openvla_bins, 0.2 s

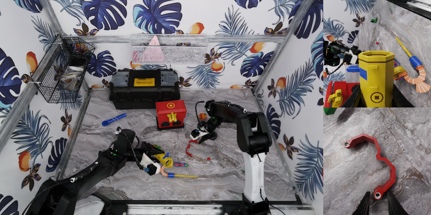R 203 178 980, -44 73 52, -51 -68 53, 28. L -7 216 795, 89 17 42, -28 93 22, 41. Camera 900, 0 -63 -78

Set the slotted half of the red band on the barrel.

128 128 128 128 128 128 75 128 128 128 128 128 128 0
